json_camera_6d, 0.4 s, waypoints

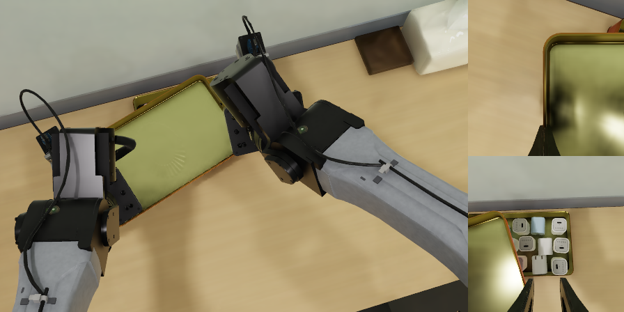R 30 -64 767, -14 -26 95, 97 -24 8, 29. L -190 66 749, -20 -1 98, 83 -53 16, 2. Camera 838, 0 -32 -95
{"right": {"position": [0.030, -0.064, 0.767], "rotation": [-0.205, -0.936, -0.287, 0.968, -0.237, 0.081], "gripper": 0.029}, "left": {"position": [-0.190, 0.066, 0.749], "rotation": [-0.516, -0.849, -0.115, 0.834, -0.528, 0.159], "gripper": 0.002}}

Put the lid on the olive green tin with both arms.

{"right": {"position": [0.029, -0.064, 0.768], "rotation": [-0.207, -0.936, -0.286, 0.968, -0.238, 0.080], "gripper": 0.028}, "left": {"position": [-0.181, 0.041, 0.782], "rotation": [-0.229, -0.973, -0.028, 0.970, -0.230, 0.079], "gripper": 0.000}}
